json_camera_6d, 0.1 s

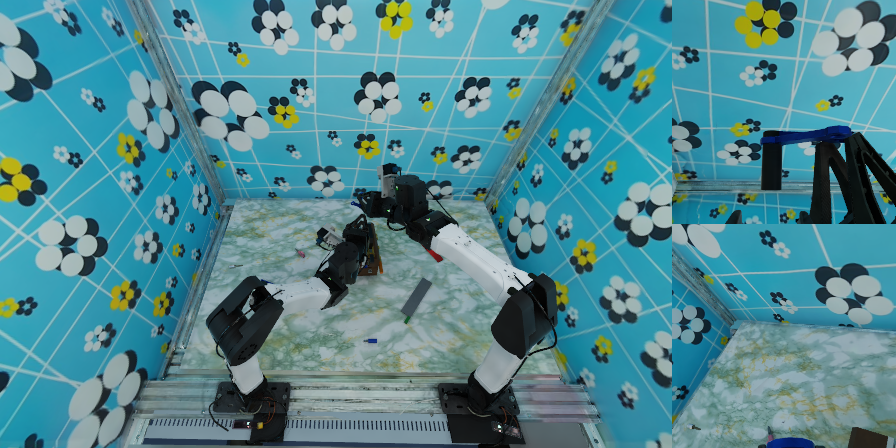R 82 -79 807, -59 -34 73, 78 -4 62, 21. L 77 -8 811, 28 -77 57, -10 -61 -78, 27. Camera 883, -1 -64 -77
{"right": {"position": [0.082, -0.079, 0.807], "rotation": [0.183, -0.940, -0.287, 0.785, -0.037, 0.619], "gripper": 0.021}, "left": {"position": [0.077, -0.008, 0.811], "rotation": [-0.954, -0.164, 0.250, -0.100, -0.612, -0.785], "gripper": 0.027}}

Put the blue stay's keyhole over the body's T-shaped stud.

{"right": {"position": [0.081, -0.078, 0.807], "rotation": [0.181, -0.941, -0.287, 0.784, -0.038, 0.619], "gripper": 0.016}, "left": {"position": [0.078, -0.011, 0.813], "rotation": [-0.955, -0.164, 0.249, -0.099, -0.613, -0.784], "gripper": 0.028}}
